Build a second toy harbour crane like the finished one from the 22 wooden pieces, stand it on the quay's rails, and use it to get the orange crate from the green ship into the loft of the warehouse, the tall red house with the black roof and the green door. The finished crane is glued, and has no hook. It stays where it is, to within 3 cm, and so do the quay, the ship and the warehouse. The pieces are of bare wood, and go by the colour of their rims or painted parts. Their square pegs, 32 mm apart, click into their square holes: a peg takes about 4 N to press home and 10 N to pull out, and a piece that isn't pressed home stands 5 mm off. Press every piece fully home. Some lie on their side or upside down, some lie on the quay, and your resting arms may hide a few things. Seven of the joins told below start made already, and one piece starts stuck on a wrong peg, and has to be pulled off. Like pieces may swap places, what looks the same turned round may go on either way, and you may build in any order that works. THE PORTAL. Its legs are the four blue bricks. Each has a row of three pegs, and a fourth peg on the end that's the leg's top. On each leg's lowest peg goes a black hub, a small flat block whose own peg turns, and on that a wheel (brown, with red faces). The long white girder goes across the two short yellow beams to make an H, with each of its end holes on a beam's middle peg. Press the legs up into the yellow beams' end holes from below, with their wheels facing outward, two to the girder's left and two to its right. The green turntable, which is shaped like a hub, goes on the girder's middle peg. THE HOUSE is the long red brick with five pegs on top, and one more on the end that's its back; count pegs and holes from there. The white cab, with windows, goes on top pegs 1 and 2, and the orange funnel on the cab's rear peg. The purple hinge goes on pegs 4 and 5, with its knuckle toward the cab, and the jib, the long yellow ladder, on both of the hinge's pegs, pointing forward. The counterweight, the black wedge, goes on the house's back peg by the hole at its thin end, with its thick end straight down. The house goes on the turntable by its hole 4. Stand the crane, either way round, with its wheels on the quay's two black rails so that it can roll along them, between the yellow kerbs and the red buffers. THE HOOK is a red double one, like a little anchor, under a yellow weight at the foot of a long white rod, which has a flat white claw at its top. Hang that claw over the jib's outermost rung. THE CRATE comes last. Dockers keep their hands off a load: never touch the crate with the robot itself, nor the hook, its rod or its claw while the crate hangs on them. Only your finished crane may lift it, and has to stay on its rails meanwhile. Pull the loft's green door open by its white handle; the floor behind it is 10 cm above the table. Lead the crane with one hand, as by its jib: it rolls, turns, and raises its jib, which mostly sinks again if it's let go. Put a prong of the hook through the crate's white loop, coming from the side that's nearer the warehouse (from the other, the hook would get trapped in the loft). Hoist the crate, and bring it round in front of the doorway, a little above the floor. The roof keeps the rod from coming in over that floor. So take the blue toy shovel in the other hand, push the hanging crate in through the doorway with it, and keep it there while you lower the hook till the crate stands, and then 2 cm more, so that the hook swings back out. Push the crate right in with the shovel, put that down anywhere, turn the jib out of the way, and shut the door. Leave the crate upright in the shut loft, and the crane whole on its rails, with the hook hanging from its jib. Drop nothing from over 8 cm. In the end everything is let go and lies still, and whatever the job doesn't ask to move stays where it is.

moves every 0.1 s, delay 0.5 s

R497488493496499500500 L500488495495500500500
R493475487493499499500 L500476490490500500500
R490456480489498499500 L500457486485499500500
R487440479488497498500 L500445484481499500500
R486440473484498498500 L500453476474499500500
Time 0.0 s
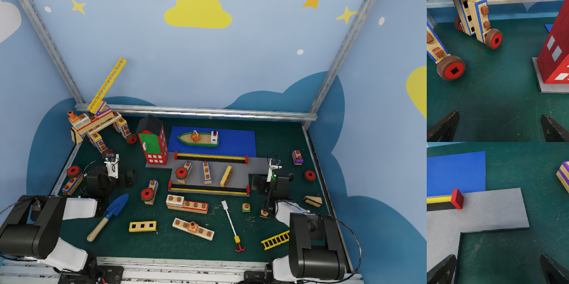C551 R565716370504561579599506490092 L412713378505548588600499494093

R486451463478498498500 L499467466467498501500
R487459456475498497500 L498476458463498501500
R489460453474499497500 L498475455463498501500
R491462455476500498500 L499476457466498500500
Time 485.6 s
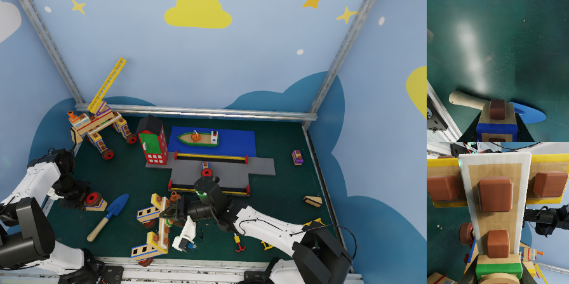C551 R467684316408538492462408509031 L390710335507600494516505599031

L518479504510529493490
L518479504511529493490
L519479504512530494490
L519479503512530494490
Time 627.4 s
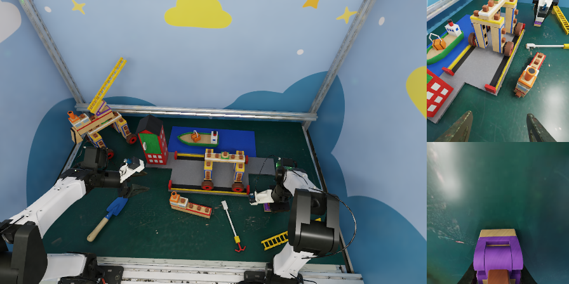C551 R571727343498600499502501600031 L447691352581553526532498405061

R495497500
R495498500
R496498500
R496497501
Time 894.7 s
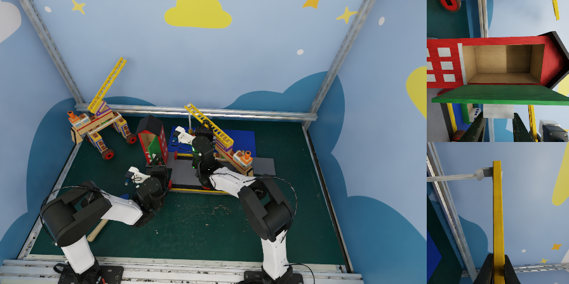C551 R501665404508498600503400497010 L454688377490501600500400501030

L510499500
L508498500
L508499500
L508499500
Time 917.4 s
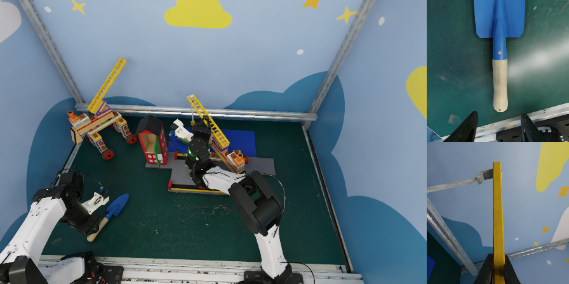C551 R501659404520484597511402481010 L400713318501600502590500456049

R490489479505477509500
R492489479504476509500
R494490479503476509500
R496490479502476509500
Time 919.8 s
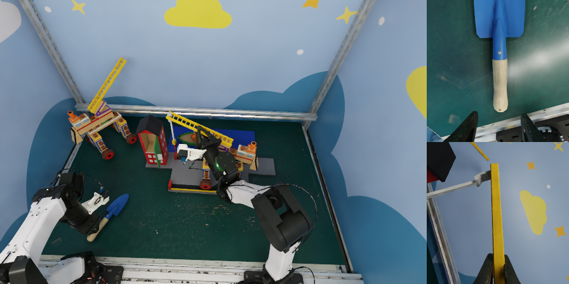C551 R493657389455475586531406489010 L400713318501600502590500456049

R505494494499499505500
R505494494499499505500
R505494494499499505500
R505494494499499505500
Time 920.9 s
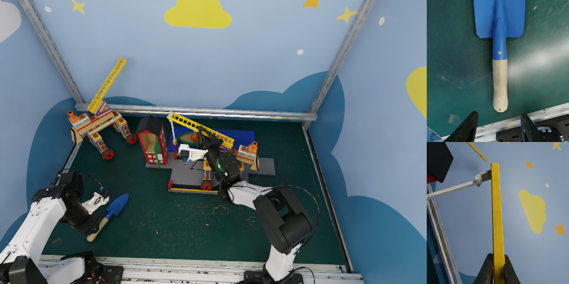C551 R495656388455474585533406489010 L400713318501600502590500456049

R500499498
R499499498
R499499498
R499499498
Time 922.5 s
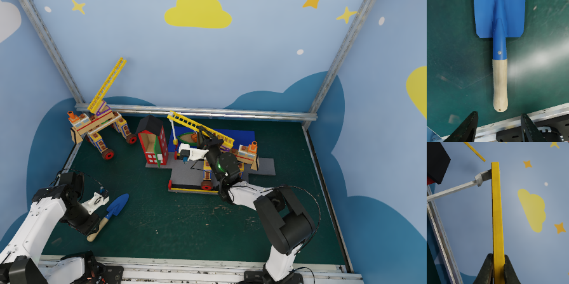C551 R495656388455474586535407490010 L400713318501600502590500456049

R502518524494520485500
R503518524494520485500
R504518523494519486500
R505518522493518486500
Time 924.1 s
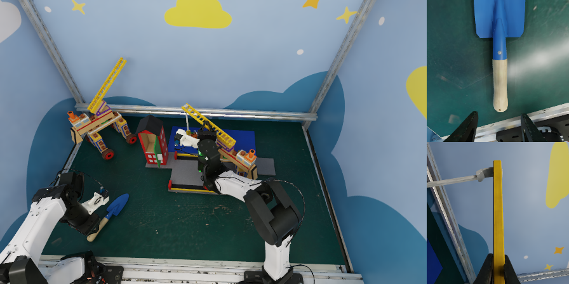C551 R501663401498494600510401495010 L400713318501600502590500456049

R496509507497503493500
R496508507498503494500
R495508506498502494500
R495508506498502494500
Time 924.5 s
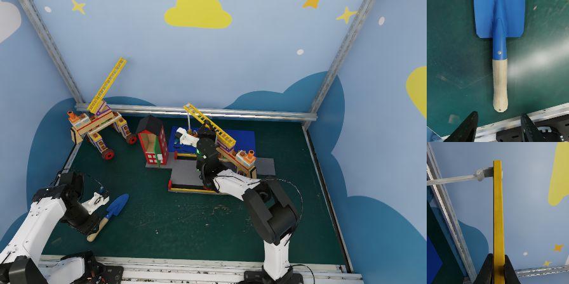C551 R502663402503496600508400496010 L400713318501600502590500456049

R495508506498502494500
R495508506498502494500
R495508506498501494500
R494508506498501494500
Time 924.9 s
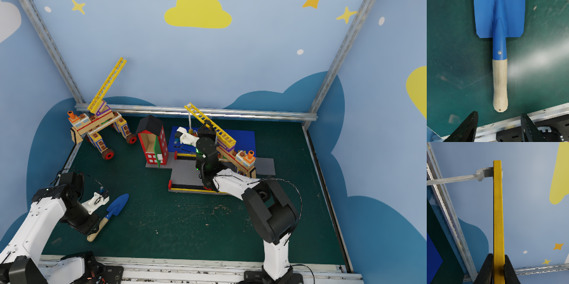C551 R502664402504496600507400496010 L400713318501600502590500456049

R494508506498501494500
R494508506498501494500
R494508506498501494500
R494507506498501494500
R495506504498501495500
R495504503499499497500
R495502502
R495502502
R495502502
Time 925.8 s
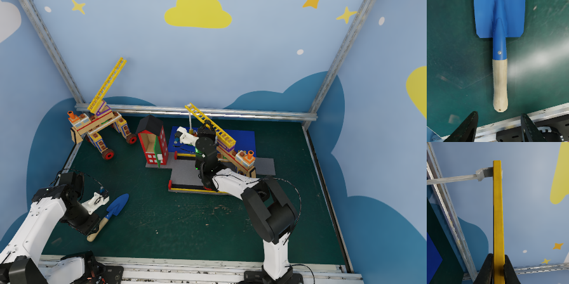C551 R502664403506497600506400496010 L400713318501600502590500456049

R495502502
R495502502
R495502502
R495502502
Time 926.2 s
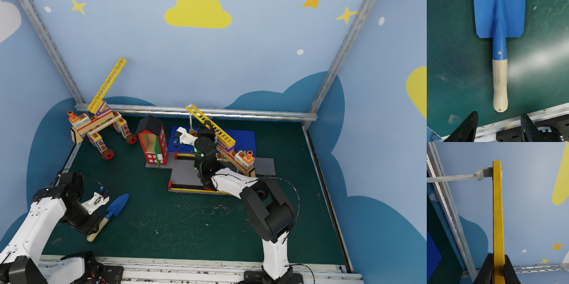C551 R502665403507498600504400497010 L400713318501600502590500456049

R496502501
R496501501
R496500501
R496500501
R496500501
R496500501
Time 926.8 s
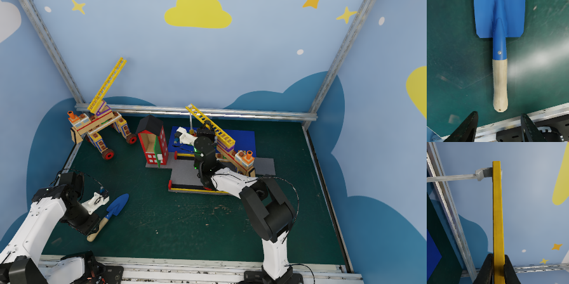C551 R502665403508498600503400497010 L400713318501600502590500456049

R496500501
R496500500
R497500500
R497500500
R497500500
R497500500500499500500
R498500500
R498499501500500500500
R499499501
R500499501500502500500
R500499501500502501500
R501499502501503501500
R501499502501504501500
R501498502501504501500
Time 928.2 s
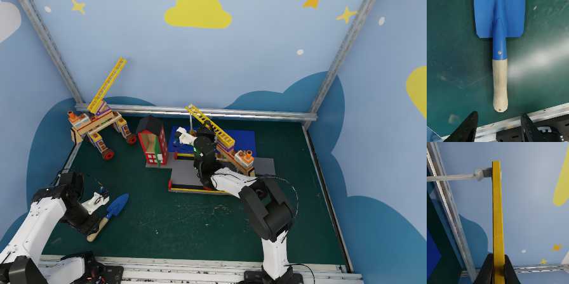C551 R502666404508498600502400498010 L400713318501600502590500456049

R500498502501504501500
R501498502501504501500
R500498502500503501500
R499498501500503501500
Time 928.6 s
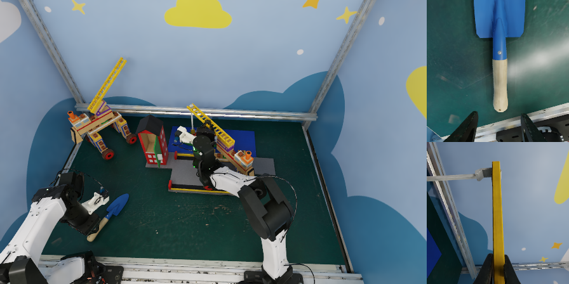C551 R503666405511498599502400498010 L400713318501600502590500456049

R498498500
R498498500
R497497499501501501500
R497497499
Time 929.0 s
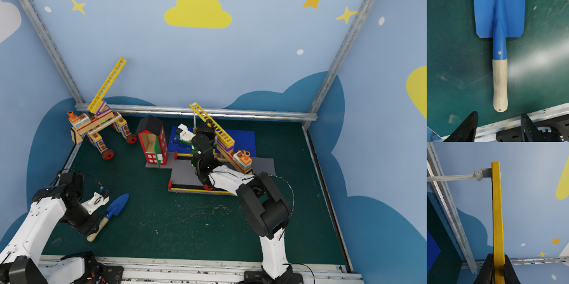C551 R504666406517498599502400498010 L400713318501600502590500456049

R497497499
R497497499
R497497499
R497497499
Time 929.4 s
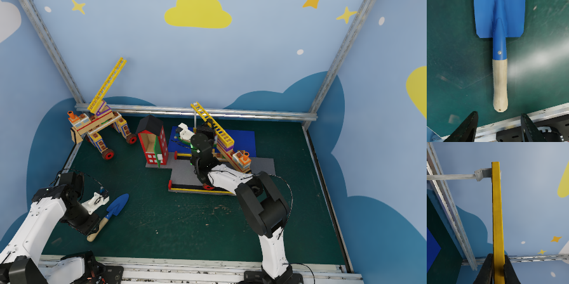C551 R505666406519498598501400498010 L400713318501600502590500456049

R497497499
R497497499
R498497499
R498498499
R499497499
R499498499
R499497499
R499497499
R499497499
R499497499
R499498499
R499498499
R499498499
R499498499
R499497499
R499497499502500502500
R499495499503500502500
R499494499504500503500
R498493499505500503500
R498492499506501504500
R498491498506501505500
R498490498507501505500
R498489498508501506500
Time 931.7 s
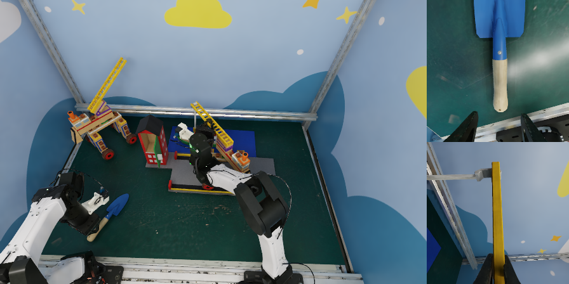C551 R504666406520498598501400498010 L400713318501600502590500456049

R499488498508502506500
R499488498508502506500
R498488497508501506500
R497487496509500507500
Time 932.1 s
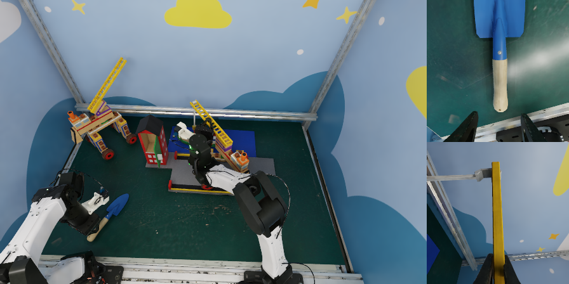C551 R503664406520495598503400494010 L400713318501600502590500456049

R497486495510499507500
R496486494510497508500 L499508498
R495487492509495507500 L499517496
R494488491509491507500 L499525495499499500500
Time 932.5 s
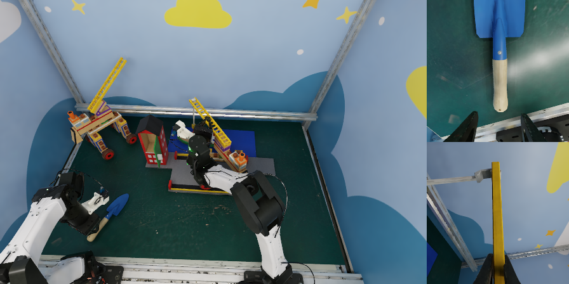C551 R502662406522490597506401489010 L400713318501600502590500456049

R493488489508488507500 L499528496
R492489486508484506500 L498524501
R492489483507482506500 L498521504
R494488481506480507500 L498517505
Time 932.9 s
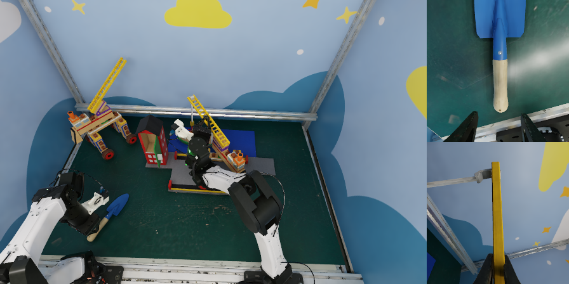C551 R501660405521485596510402482010 L400714318501600502590500456049

R495488481506479508500 L498515505
R498489481505478508500 L499510503
R500489480504478508500 L499506503
R502490479503477508500 L499503502
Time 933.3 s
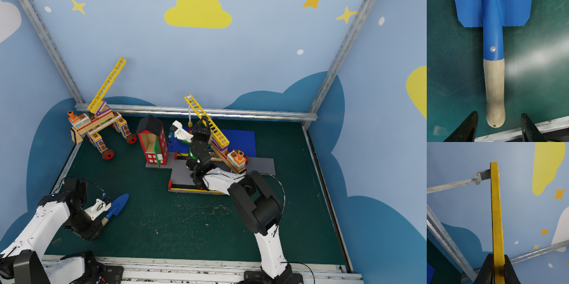C551 R499659403514480597514403478010 L400722315501600499590498457049

R505491480502478507500 L500503500
R508492481502480507500 L500503499
R510493483501483506500 L500503498
R512493488501488505500 L500503498
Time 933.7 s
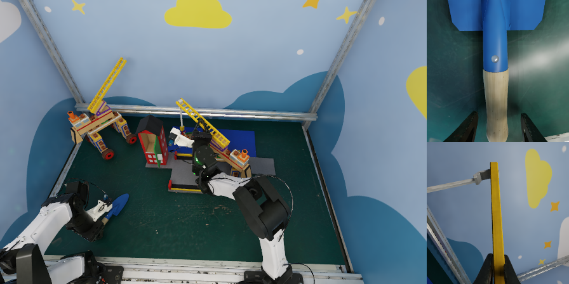C551 R495658399494477597520404479010 L399726316501600501590499457049

R513494489501491505500 L500503498
R514494489501491505500 L500503498
R515495491501494504500 L500503498
R517495492500495504500 L500503497
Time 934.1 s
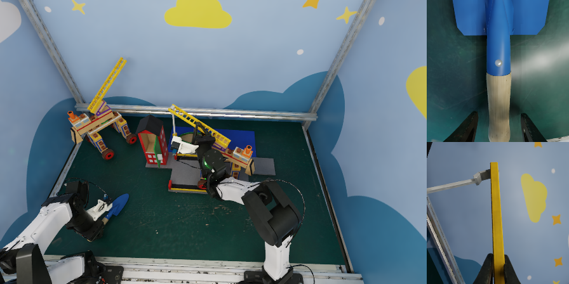C551 R493657394472476593527405484010 L399726317501600502590500457049

R517495492500495504500 L500502498
R518495493500496504500 L500501498
R519495494500498504500
R519496496500500504500
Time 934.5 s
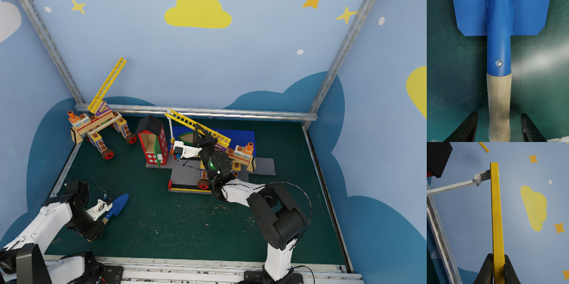C551 R492657391460475588530405487010 L399726317501600502590500457049

R520496497500502504500
R520496499500504504500
R520496500500505504500
R520495500500505504500
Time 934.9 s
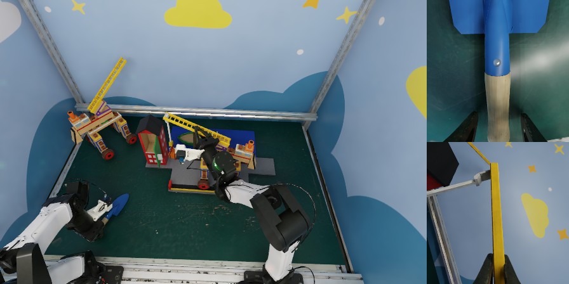C551 R491657389452476584531405490010 L399726317501600501590500457049

R520495500500505504500
R520496500500505504500
R520496500500505504500
R520496500500505504500
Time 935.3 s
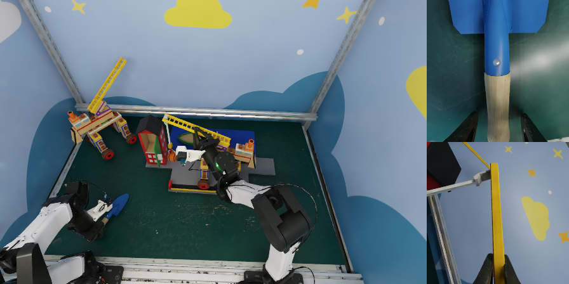C551 R491657388449475583532406491010 L399726316501600501590500457049

R520495500500505504500
R520496500500505504500
R518496501499505503500
R514496500500504503500
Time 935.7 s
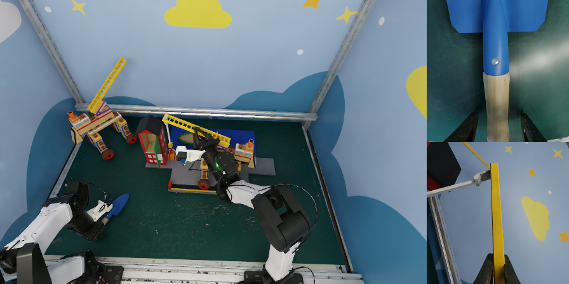C551 R491657388449475583532406491010 L399726316501600501590499457049

R513497500500504503500
R513496500500504503500
R513497500500504503500
R513497500500504503500
R513497500500504503500
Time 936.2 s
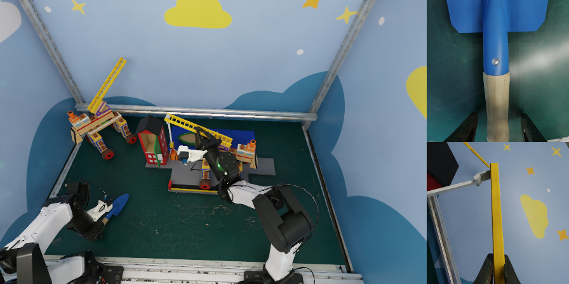C551 R493657388450475583532406491010 L399726316501600501590499457049

R513497500500504503500
R513497500499504503500
R512497500499504503500
R508498500499503502500
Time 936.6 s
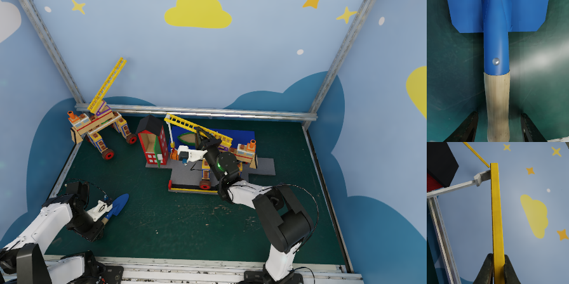C551 R493657388450475583532406491010 L399726316501600501590500457049

R505498500
R504498500
R505498500
R505498500
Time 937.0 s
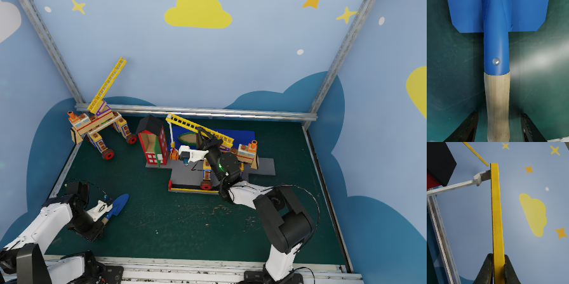C551 R494656388452474584533406490010 L399726316501600501590500457049

R504499500
R504498500
R504498500
R504498500
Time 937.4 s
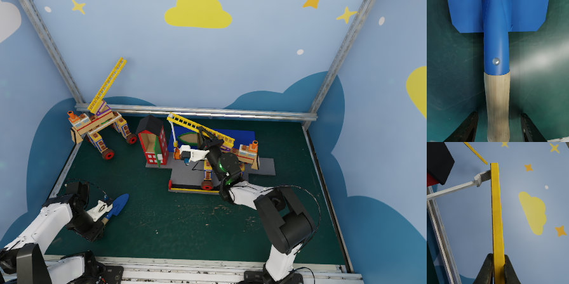C551 R495656388452474584533406490010 L399726316501600501590500457049

R504499500
R504499500
R504499500
R504499500
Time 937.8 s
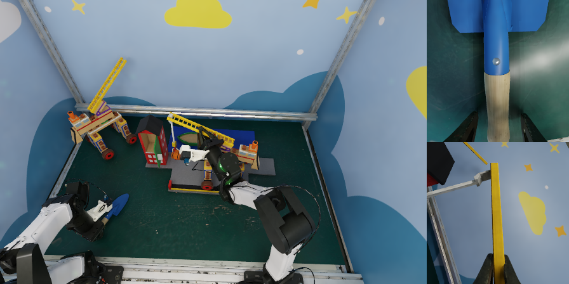C551 R495656388452474584534406490010 L399726316501600501590500457049

R504499500
R503499500
R503500501
R502500501
R502500501
R502500501
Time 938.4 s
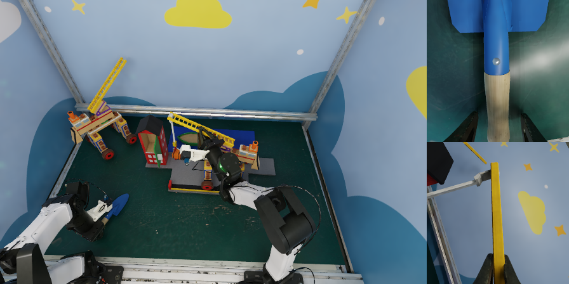C551 R495656387453474584534407490010 L399726316501600501590500457049

R502500501
R502500500 L500500500500500500460
L500500500500500500460
L500500500500500500471
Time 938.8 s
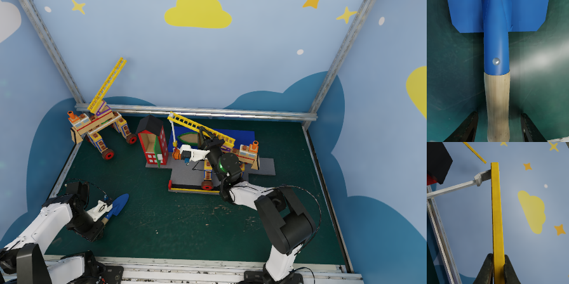C551 R495656387453474584534407490010 L399726316501600501590500457049

L500500500500500500477
L500500500500500500477
L500500500500500500477
hold
hold
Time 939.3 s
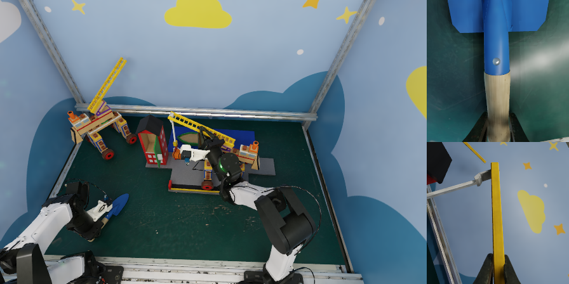C551 R496656388453473584534407490010 L399726316501600501590500457024

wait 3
R500501499500499500500
R500500497500497500500
R500500496500495500500
R498501493500492500500
R496501491501489499500
R494500488501485499500
R494500486501483499500
R493500483501481500500
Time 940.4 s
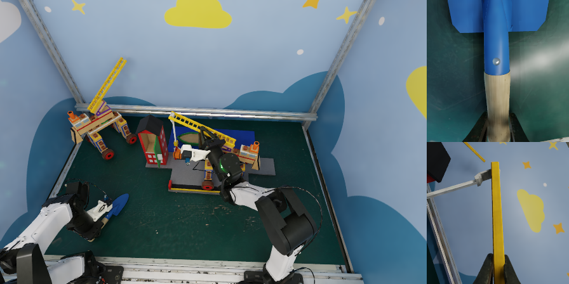C551 R497655387454473585535407490010 L399726316501600501590500457024

R491499481501479500500
R488499479502477500500
R487499478502476500500
R484499478502476499500
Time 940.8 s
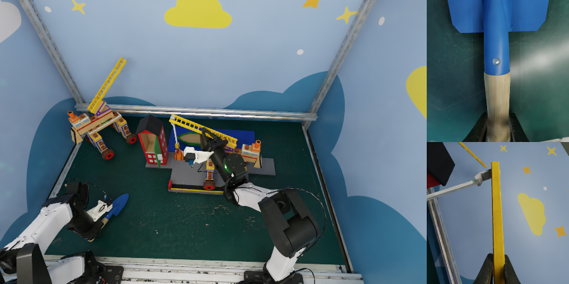C551 R497656386449474582535407492010 L399726316501600501590500457024

R481499477502475499500
R478499477502476499500
R475499478502476499500
R471499479503478499500
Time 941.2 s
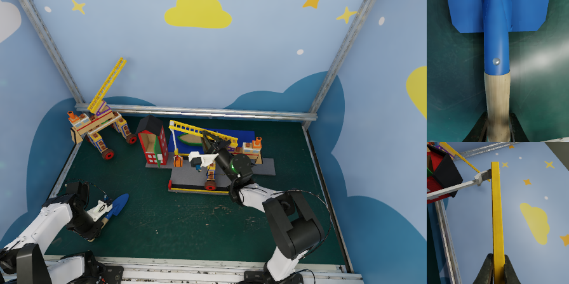C551 R498656382436474572536407498010 L399726316501600501590500457024

R467498481503479500500
R464497485503481500500
R461497486502482500500
R460497488502485500500
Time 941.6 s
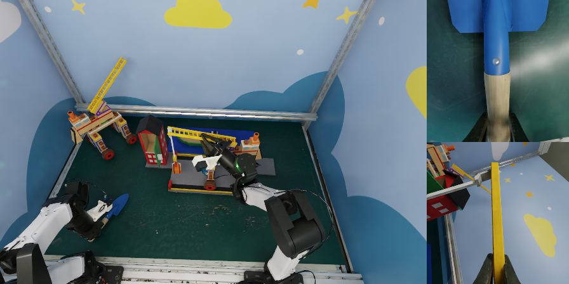C551 R496656379426474562536407504010 L399726316501600501590500457024

R461497490502488500500
R462496493502491500500
R463496496502493500500
R465495499502496501500
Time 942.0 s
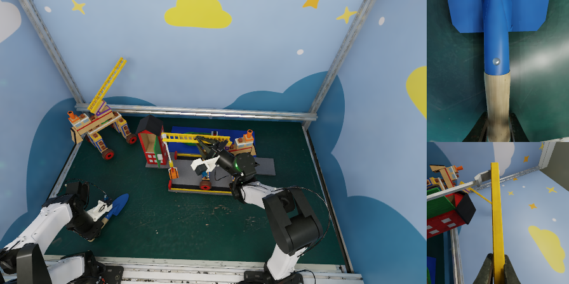C551 R491656375418473551536407508010 L399726316501600501590500457024

R468495502502499502500
R471494504502502502500
R473494505502503502500
R476494507502505503500
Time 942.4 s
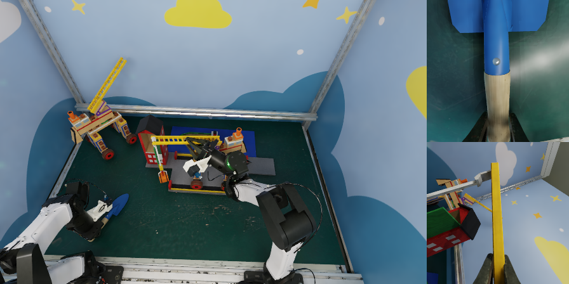C551 R482655374415473545536407511010 L399726316501600501590500457024

R477494507502506503500
R480494508502508503500
R482493509502508503500
R484494509502509503500 L501488502
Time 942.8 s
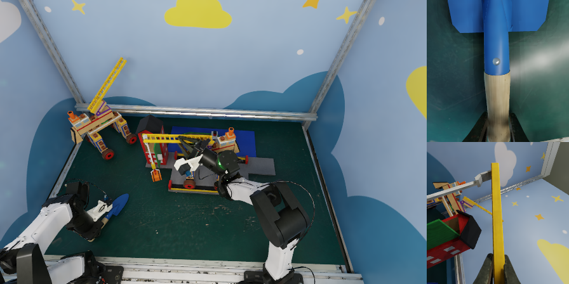C551 R476655375416471547538408512010 L399726316501600501590500457024

R484493508502509503500 L502475504
R486494508502509503500 L507462508500498496490
R486494507502508503500 L511453512501496493490
R486495504503504502500 L511466508500496493490
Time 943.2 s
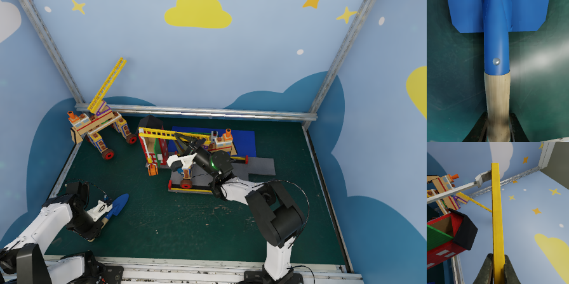C551 R473654378422469555542410509010 L399726316501600501590500457024

R486495503503504502500 L517474502498494489490
R485495503503504502500 L521479500496492485490
R485495503503504502500 L524476503497491482490
R486495503503504502500 L526476507498490481490
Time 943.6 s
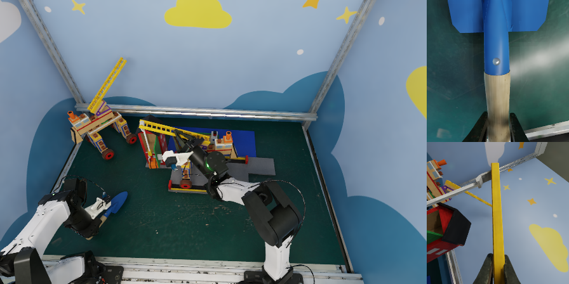C551 R473653381431467565546411504010 L399720317501600501590499457024

R485495501503503501500 L527478505497489480490
R485495500503502501500 L529480504497489479490
R484495499503500501500 L530480504496489478490
R484496499504499501500 L532480505497489478490
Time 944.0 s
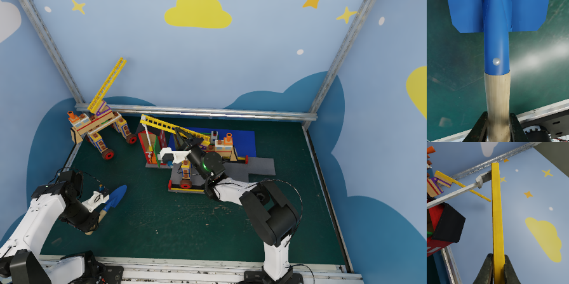C551 R474652383437467570548412501010 L402713318508600500592493460024

R484496498504498500500 L534480507496491478490
R484496497504497500500 L536480508496492477490
R483496496504496500500 L537481511495495479490
R483496496504496500500 L535482512496498481490
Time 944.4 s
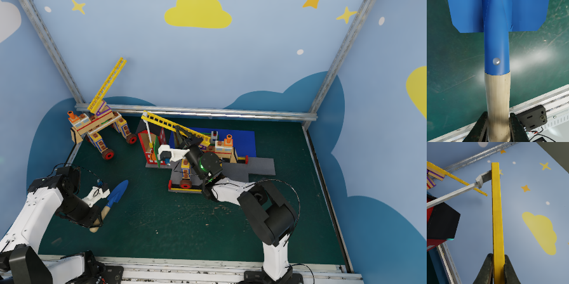C551 R474652384443466575549413498010 L408707319524597497592477468024

R483496496504496500500 L532483513497500484490
R483497496504496500500 L526485511498500486490
R483497496504496499500 L522487511498500489490
R483497496504496499500 L518489511499500492490
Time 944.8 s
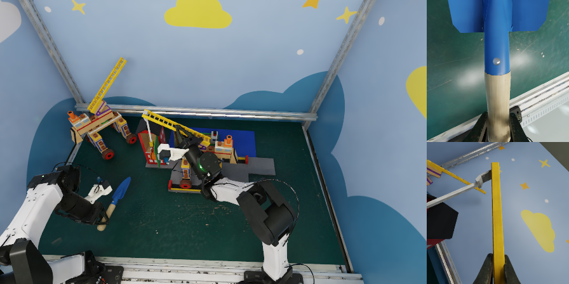C551 R474652385445466576550413496010 L415704319540591496589460478024

R483497496504496500500 L517490512499501493490
R483496495504496500500 L515491512500501494490
R483497496504496500500 L515491513500500495490
R483497496504495500500 L514492514501500495490
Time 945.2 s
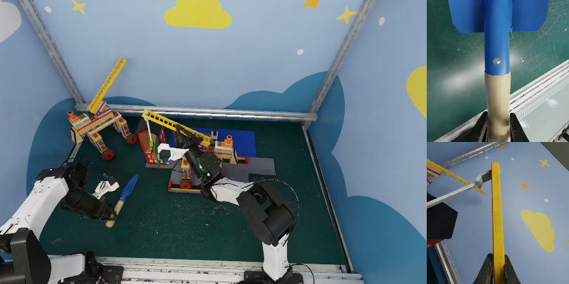C551 R475652385446465577550413496010 L423702322552585491583447479024

R483496495504495500500 L513492513501500495490
R483496495504495500500 L511492511501500495490
R483496495504495500500 L510492509501499495490
R483496495504495500500 L509492508501499495490
